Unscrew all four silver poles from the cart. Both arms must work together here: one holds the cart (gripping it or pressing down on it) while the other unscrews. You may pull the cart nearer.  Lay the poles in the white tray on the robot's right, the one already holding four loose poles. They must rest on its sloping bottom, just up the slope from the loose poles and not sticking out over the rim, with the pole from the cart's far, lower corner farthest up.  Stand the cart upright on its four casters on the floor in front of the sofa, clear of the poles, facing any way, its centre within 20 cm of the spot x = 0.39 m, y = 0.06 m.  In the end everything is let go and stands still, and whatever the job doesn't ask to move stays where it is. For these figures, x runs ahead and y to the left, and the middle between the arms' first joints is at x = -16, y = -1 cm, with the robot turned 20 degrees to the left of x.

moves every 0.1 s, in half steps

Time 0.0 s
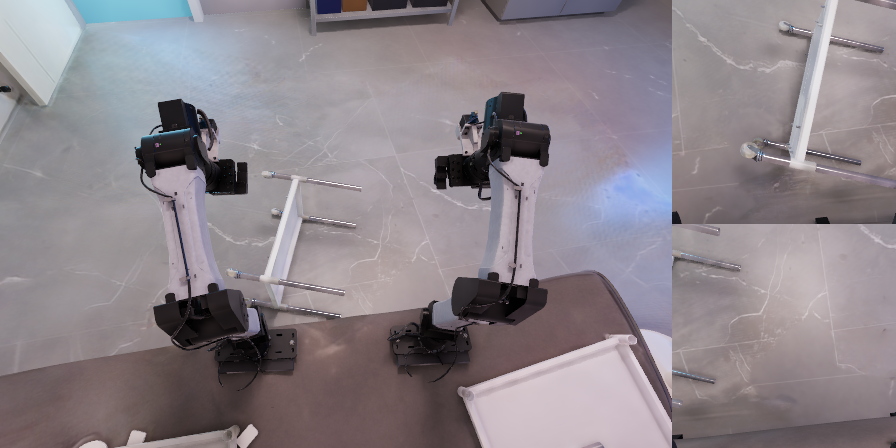C558 R567653374496589546600502505094 L433651365494588547600502509094

L503518506
L507536513502502500500
L515578527506506501500
L522602542514508503500
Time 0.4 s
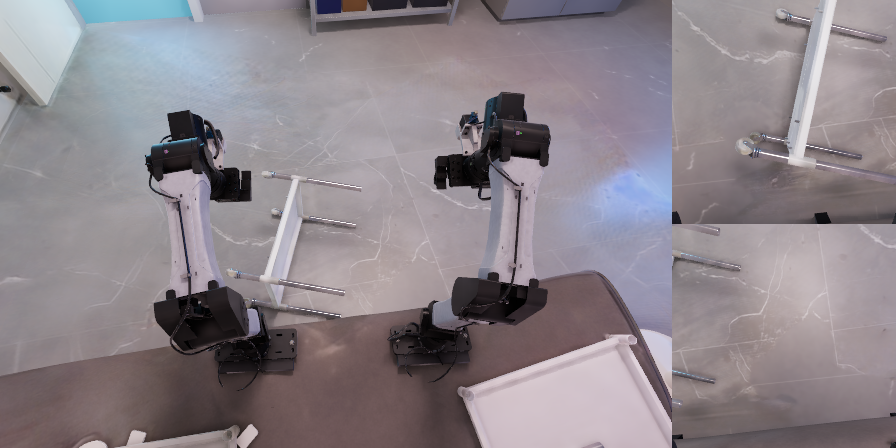C558 R567653374496589546600502505094 L434661365496590543600501508094

L526622558520512502495
L523622576528512503495
L522622588532510503495
L525620594537512505500
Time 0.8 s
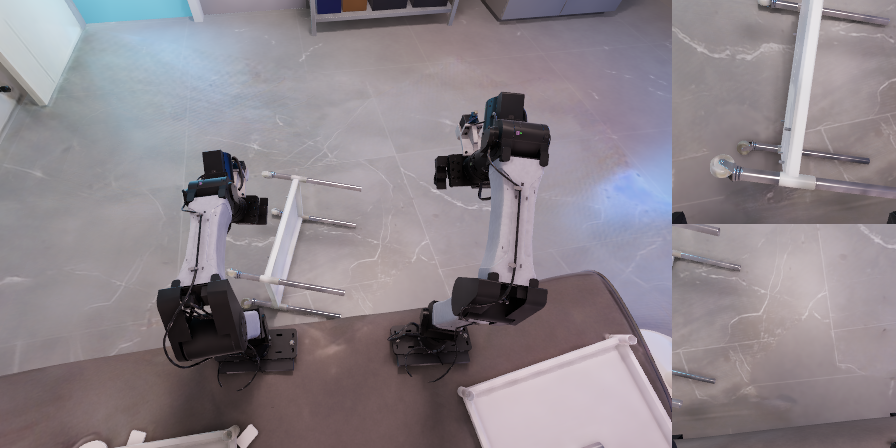C558 R567653374496589546600502505094 L439688370499590544600501501089

L525616598539512504500
L525620600536512503500
L526622602536512503495
L528620604536512503495
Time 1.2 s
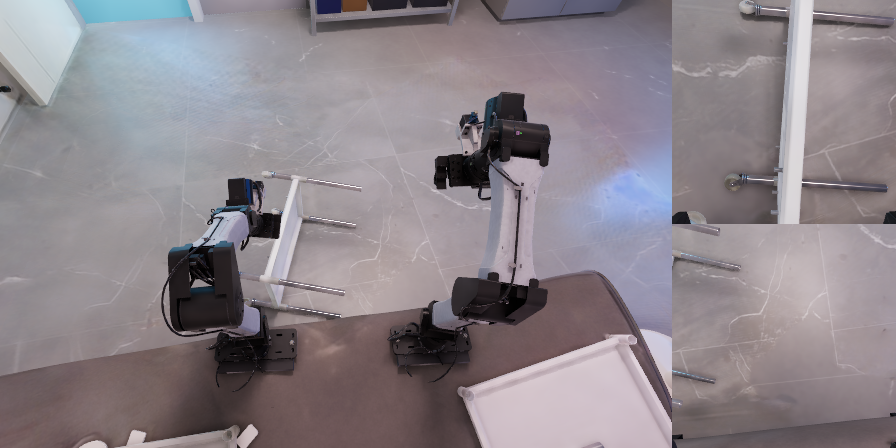C558 R567653374496589546600502505094 L443715378502587549600501494085

L528616608538512502495
L528612610540512502500
L525598618538508500500
L522588625536506501500
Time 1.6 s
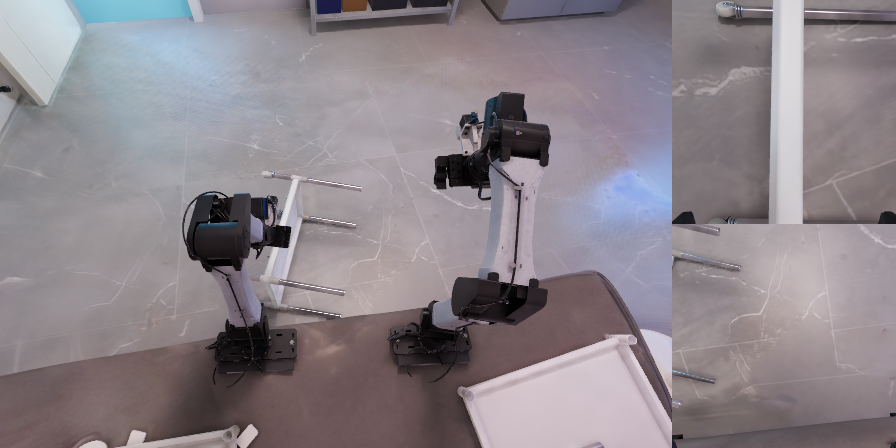C558 R567653374496589546600502505094 L447741388504585552599502489082

L517552619534504501500
L512520611532502501500
L507490580528500499500
L507484552520500500500
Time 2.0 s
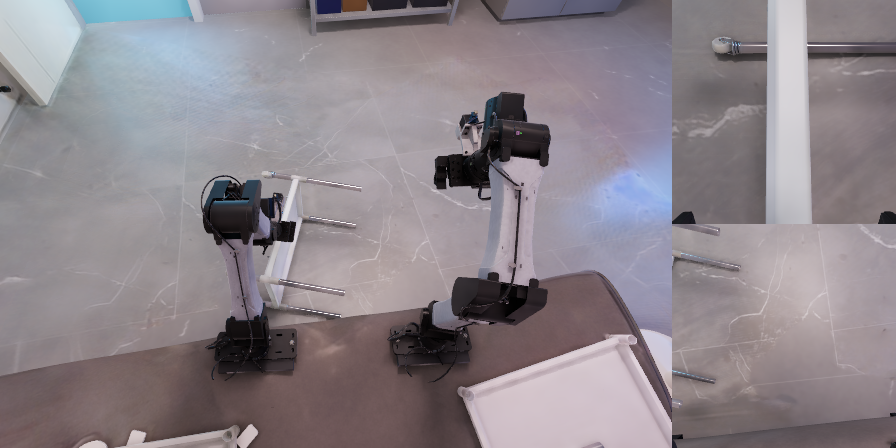C558 R567653374496589546600502505094 L449748400505579561599503488082

L506488526512500499500
L505494516506500499500
L505498514
L505498512
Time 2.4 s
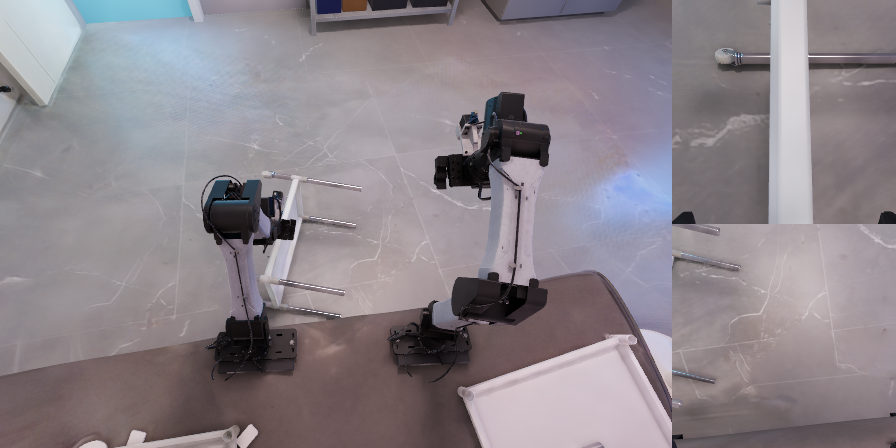C558 R567653374496589546600501505094 L449747402505578563599504488082

L505498512
L503498506
hold
hold
